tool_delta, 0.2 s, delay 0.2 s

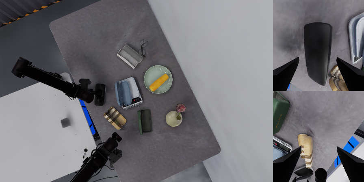R -145 1019 -238, 16 97 17, -68 23 -69, 87. L -268 1089 50, 36 93 -2, 93 -36 -5, 87. Camera 1147, 1 100 7, 100 -1 0

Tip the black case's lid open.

R500500500500500500501 L501471495514500501501
